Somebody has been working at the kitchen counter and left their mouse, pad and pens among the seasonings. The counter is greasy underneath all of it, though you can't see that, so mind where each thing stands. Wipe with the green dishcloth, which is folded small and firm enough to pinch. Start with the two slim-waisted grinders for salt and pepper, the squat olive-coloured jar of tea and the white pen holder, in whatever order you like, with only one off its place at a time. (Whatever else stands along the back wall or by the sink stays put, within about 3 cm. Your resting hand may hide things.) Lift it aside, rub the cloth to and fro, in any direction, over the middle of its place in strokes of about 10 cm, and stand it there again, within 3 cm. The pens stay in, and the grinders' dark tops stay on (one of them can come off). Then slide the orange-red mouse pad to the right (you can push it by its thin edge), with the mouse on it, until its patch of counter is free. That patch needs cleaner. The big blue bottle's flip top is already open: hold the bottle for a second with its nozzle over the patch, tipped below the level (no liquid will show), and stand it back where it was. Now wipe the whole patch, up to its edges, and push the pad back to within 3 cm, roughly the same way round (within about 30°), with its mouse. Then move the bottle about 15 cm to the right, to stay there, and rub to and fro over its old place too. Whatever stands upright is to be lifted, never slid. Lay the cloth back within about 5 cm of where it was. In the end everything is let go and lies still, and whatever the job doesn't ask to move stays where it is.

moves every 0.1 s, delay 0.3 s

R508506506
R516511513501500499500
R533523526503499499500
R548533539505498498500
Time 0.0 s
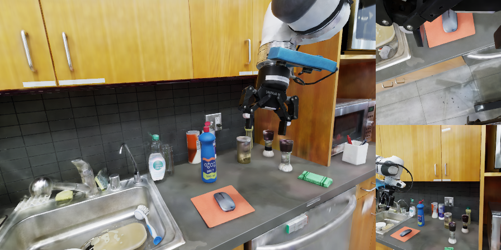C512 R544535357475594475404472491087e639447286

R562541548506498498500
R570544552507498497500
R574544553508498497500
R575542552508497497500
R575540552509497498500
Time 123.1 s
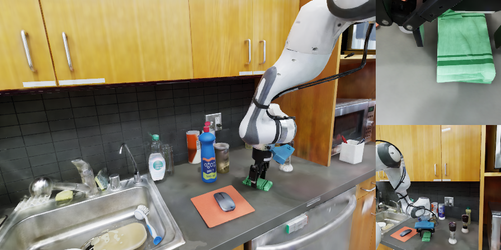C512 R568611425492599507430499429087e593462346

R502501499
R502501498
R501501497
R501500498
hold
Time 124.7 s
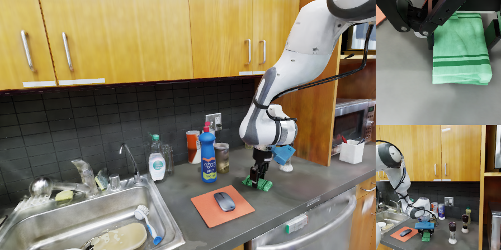C512 R568611426490599510429500429062e594462347

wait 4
R500491500
R500483500
R500477502499501500490
R500473503499502499490
R502479515497509498490
R503485526496515498490
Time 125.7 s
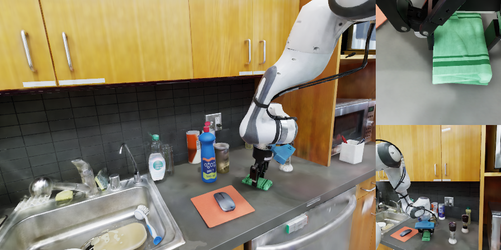C512 R568610426490599511429500429062e594461346

R505493546496523498490
R506499563496529497490
R507505577496533496490
R507510585497536496490
R506513586498536496490
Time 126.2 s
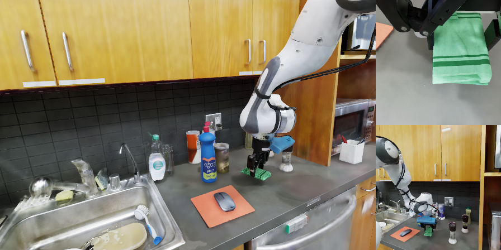C512 R569601434490599511420499441062e595460345

R505515584499535497490
R502518571500529497490
R500519560500524498490
R497527540499516498490
R496532525498511498490
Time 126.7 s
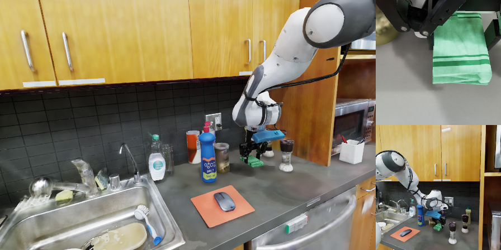C512 R573599460496599514402499479062e589471354

R496533514498506498490
R495532508498504499490
R495524506498503499490
R495517506
R495511507
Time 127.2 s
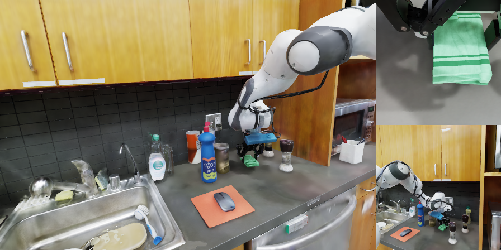C512 R575606472499599515400500495062e584481361

R495509506
R495509505
R496509503
R497507502
R498504500
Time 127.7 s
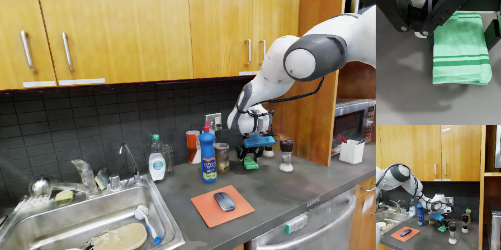C512 R574609473500599515400501496062e583484363

R499502499
R500502498
R501502497
R501502497
R501502497
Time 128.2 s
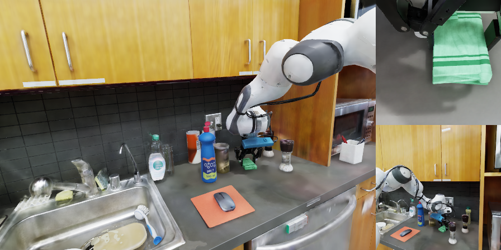C512 R573611474500599514400500497062e583486364

R501502497
R501502497
R501502497
R500502509
R500502521
R499502536
R499502549
R499502547
R499502550
R497499553
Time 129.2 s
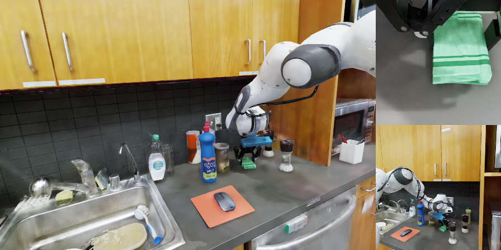C512 R573611477499599512400500498062e584489367

R497501547
R497502547502499498490
R497503547502499498490
R498500524502499498490
R499501502503499498490
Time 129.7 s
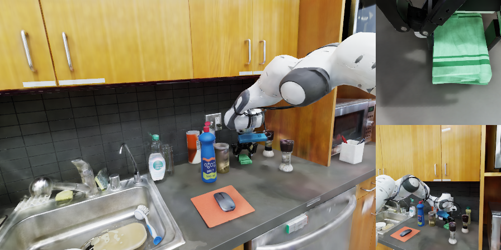C512 R573611492498599511400498498062e588500375

R499498478503499497490
R499498462503499497490e483456474
R500498454503499497490e481449470
R501496440501498497490
R503497434500497498490
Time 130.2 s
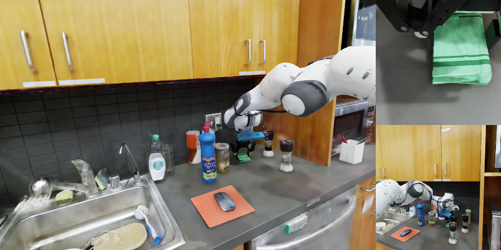C512 R574611498498599512400498499062e591506378

R506498438500497498490
R509497439500497498490
R509496441500497498490
R508495466500497498490
R507494491500497498490
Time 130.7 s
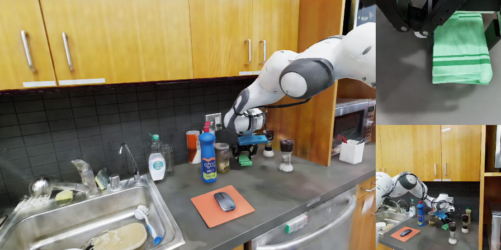C512 R572611484499599514400499500062e585494371

R506495517501497498490
R506495535501497498490
R505496542502497498490
R503497551502497498490
R500498555502497498490
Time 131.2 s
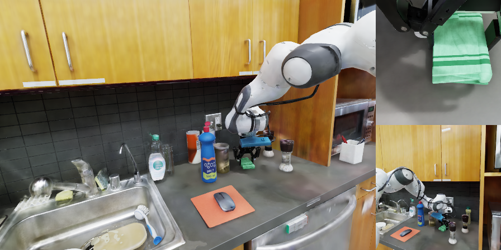C512 R572611477499599512400499500062e585489367

R498500551502497498490
R497502552502498498490
R496503552502498498490
R496505528503498498490
R498506504503499498490
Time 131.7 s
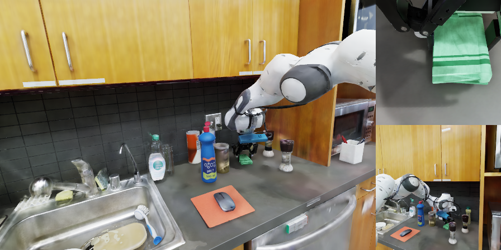C512 R573611491498599511400499499062e588499374

R499507478502499497490
R499505461502499497490
R500503454501499497490
R502503442e487448470
R505503435499498498490e489446468
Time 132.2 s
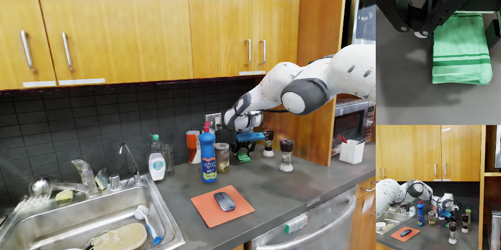C512 R573611498498599513400498498062e591506378

R507500438499498498490e493448469
R510500427e493440463
R509497418499497498490e494435458
R507494430499496498490
R507495459500496498490e500466479
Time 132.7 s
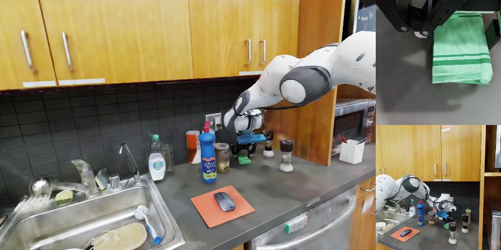C512 R572611490498599514400498500062e588498374

R508496473500496498490e501475486
R506496492500496498490
R504498516500496498490
R504497527501497498490
R503498542501497498490
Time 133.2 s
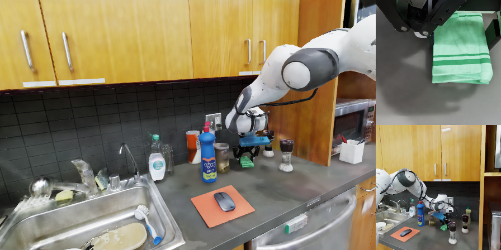C512 R572611480499599513400499500062e586491369

R501500551502497498490
R499502551502497498490
R498503552502498498490
R497504551502498498490
R498506527502499497490
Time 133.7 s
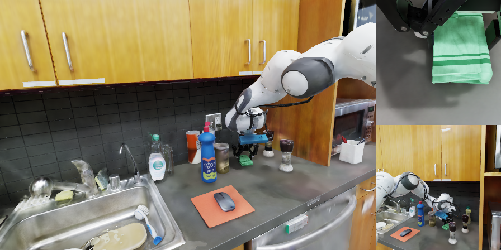C512 R573611488498599512400498499062e588496373

R498507503503499497490
R499504479503499497490
R499504462503499497490e485460477
R499504455503498497490e484453473
R500502443501498497490
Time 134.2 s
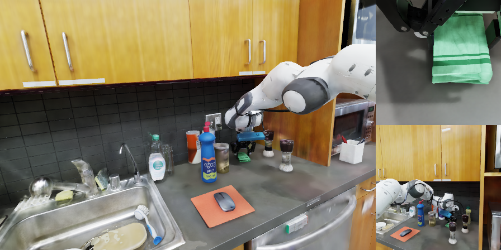C512 R574611498497599511400497498062e592506379

R502501440499498497490
R505500442499498498490
R507498445499498498490e494455472
R508498445499498498490e494454472
R507498444499497498490
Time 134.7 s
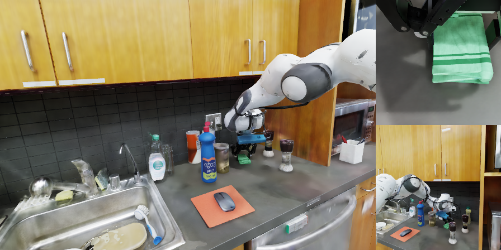C512 R572611491498599514400498499062e589497374

R507499454499497498490
R507499464500497498490
R507499471501497498490
R507501475501497498490
R507500477501497498490
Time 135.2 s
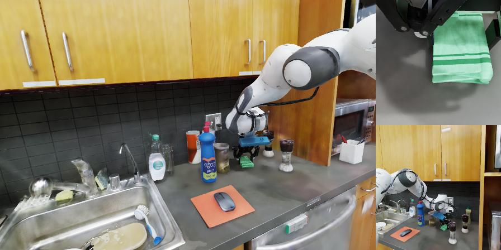C512 R572611480499599513400499500062e587490369

R506500478501497498490
R506500480501497498490
R506500483501497498490
R506499486501497498490
R505499488501497498490
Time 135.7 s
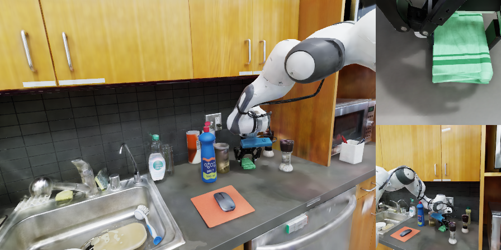C512 R572611475499599513400499500062e587486367

R505499489501497498490
R500500500500500500490
R500500500
hold
hold
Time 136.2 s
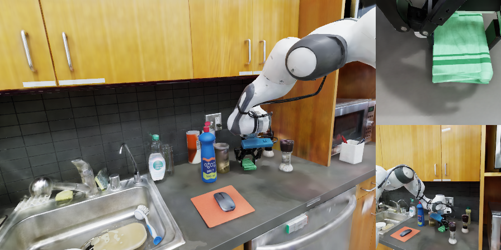C512 R572611473499599513400499500062e587484366

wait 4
R500492501
R500484501
R501476498500502500490
R502469495500503500490
R506469483500511499490
R512473470500518499490
R517479454500526498490
R520483443500532498490
R519485446502530498490
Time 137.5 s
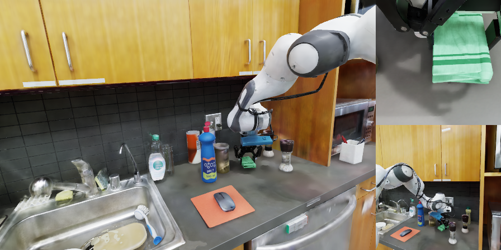C512 R572608472499599513400498505062e587482364

R517487453503527498490
R513496468504518499490
R510505482504511500490
R508509493504506501490
R505509500504504502490
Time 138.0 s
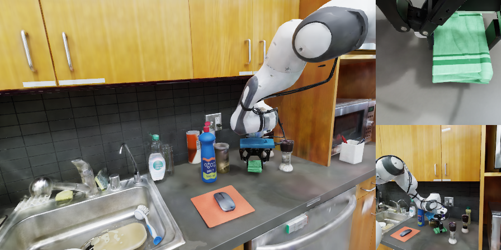C512 R577607455506599510407502538062e583475354

R502504504504503502490
R500500507503502502490
R500497507503502502490
R500497507503502502490
R500497507503502502490
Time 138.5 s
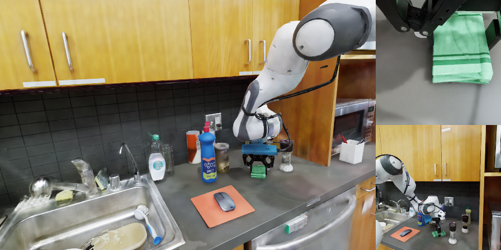C512 R579611450508599510410503543062e582474352

R500497507503502501490
R500497507503501501490
R500497505
R499498503
R499498501
hold
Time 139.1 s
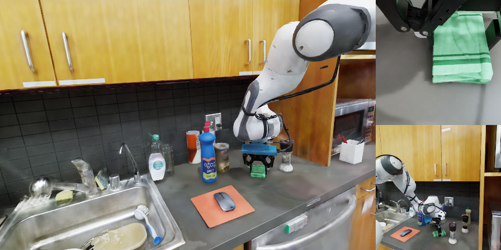C512 R579611451507599512410501545062e582474353

hold
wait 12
R500499499500500500525
R500499499500500500525
R500500499499500500525
R500500498499500500518
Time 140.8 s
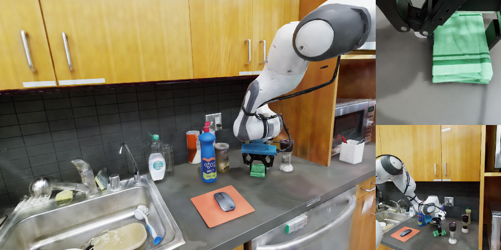C512 R579611452507599513411500545062e582474353

R501501498499500500509
R501501498
R501501498
R501501498
hold
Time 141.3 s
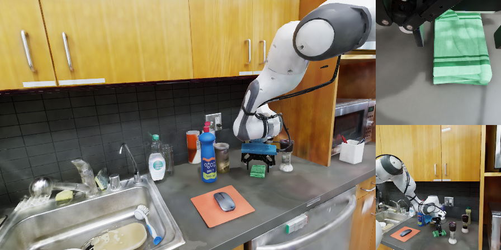C512 R579610452506599513411500545087e582474353

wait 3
R500491500
R500483501
R500476501501497500500
R501471502502494499500
R502475502504483497500
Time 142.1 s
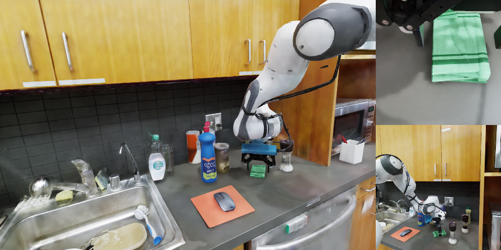C512 R578610451506599512411500545087e582474352

R504481501505473496500
R504487503508462496500
R503491506511455497500
R500493507511452499500
R499491508510452500500
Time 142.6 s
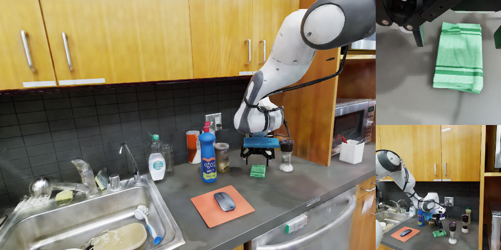C512 R577603452504599515404499529087e586469350

R496487510509454501500
R493483512508455502500
R486478513508456503500
R480475514507457503500
R473471515508459505500
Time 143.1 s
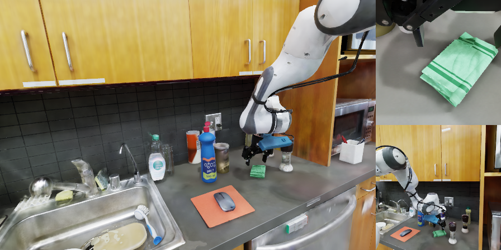C512 R576601454492597524404499471087e596465353

R468470515507461506500
R466470514507463509500
R467471513507465511500
R469471512507466513500
R471471511506466515500
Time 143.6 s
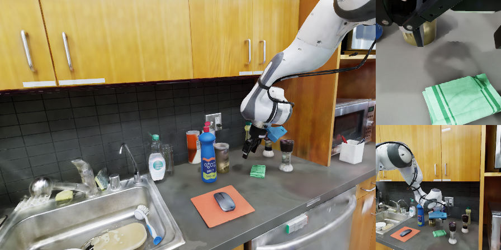C512 R567590458474594524433500426087e608461355

R477476510505471514500e522506515
R482481509504477512500
R490492508502486508500
R494500507500493505500
R496506507499498503500
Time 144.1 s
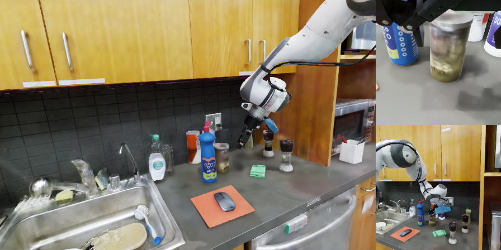C512 R556578460451586515471500404087e615460356

R497509507
R498510507
R499510508
R500510507
R500507506
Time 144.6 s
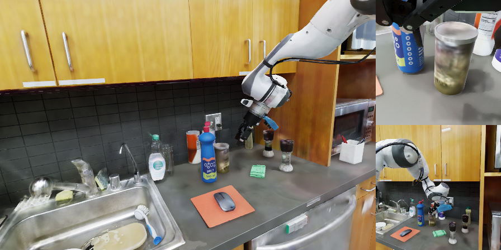C512 R554574460446584511481501402087e618460357

R500504504
R499500502
R499498500
R499497498
R500498498
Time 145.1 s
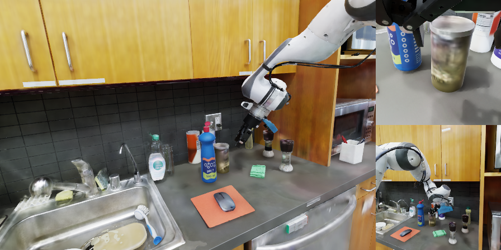C512 R554577462445583511480499402087e618462359

R501499497
R502499498
R502499498
R502499498
R502499498
R502499498
R502499498
R502499498
R502499498
R502500497
R502500498
R501500498
hold
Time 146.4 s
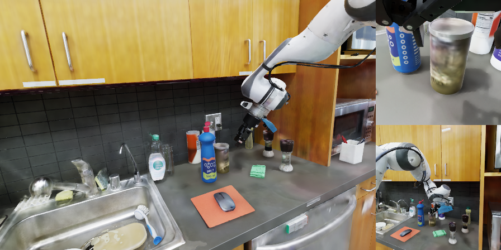C512 R553577463445583511480500402087e618462360

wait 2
R494504501
R488507502
R475515504
R463523507
R455530511
R451535517
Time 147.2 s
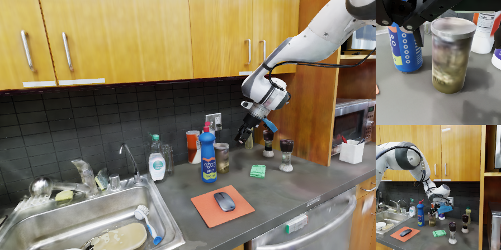C512 R553577462445583511480500402087e618462359

R458532519
R466528520
R478519519
R486513517
R491509515503501499500
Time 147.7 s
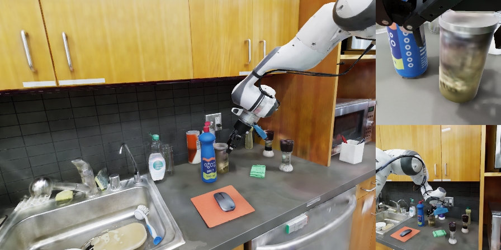C512 R541584461445583509481498402087e613467364

R493507513503501499500
R493507512503501498500
R493507512
R493507509
R495506506
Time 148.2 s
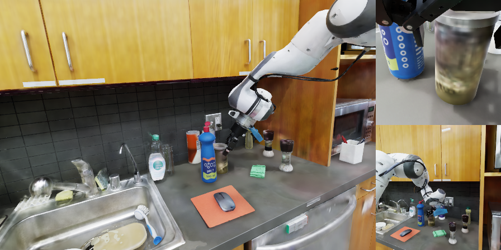C512 R538587463444583509481498402087e611470366

R497504504
R499501502
hold
R501498499
R501498498
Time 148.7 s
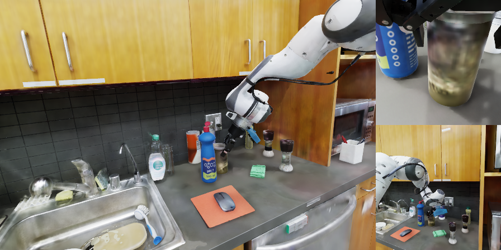C512 R536589465446583512480501402087e610472368

R502499498
R502499498
R502499498
R502499498
R502499498
R502499498
R502499498
R502499498
R502499498
R501499498
R501499498
R501499497
R501499497
R500499498
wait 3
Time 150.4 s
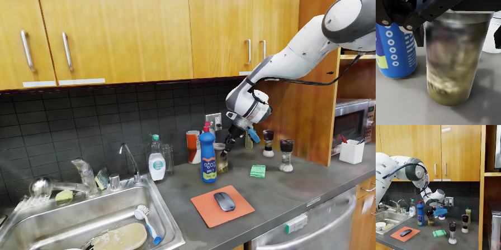C512 R536589466446583512480501402087e610472368

R500500500499500501460
R500500500499500501460
R500500500499500501460
R500500500500500500460
R499500500500500500460
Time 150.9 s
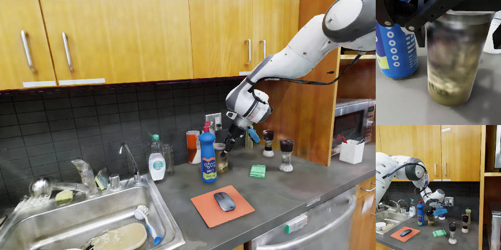C512 R536588465446583512480501402079e610472368

R499500500500500500460
R499500500500500500460
hold
hold
hold
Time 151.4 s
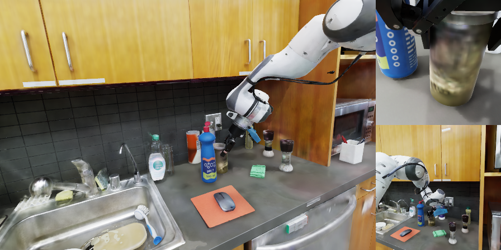C512 R537588465446583512480500402073e611472368

hold
R499495500
R499489500
R500481500
R501473502
R509473507500503500490
R518478512500505500490
R532486521500509499490
R543492527500512499490
R554496534499515499490
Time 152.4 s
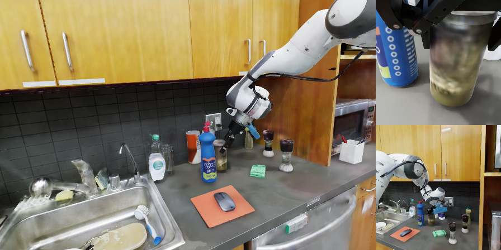C512 R536583466445583512479500402073e611470366

R560496540500517500490
R559495542500518500490
R555494543501518501490
R544494539501516502490
R534496535502514502490
